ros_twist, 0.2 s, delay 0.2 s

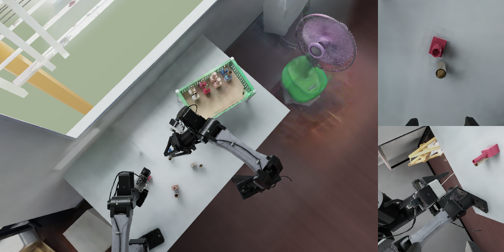R 294 -1 257, -14 86 -49, -33 -51 -80, 43. L 228 193 137, 9 -13 -99, -83 -56 0, 43. Camera 194 -35 1322, 15 -8 -99, -46 -89 0

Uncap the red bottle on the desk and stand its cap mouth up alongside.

right_twist: {linear: {x: 0.000, y: 0.000, z: 0.000}, angular: {x: 0.00, y: 0.00, z: 0.00}}
right_gripper: {position: 0.043}
left_twist: {linear: {x: 0.000, y: 0.000, z: 0.000}, angular: {x: 0.00, y: 0.00, z: 0.00}}
left_gripper: {position: 0.043}
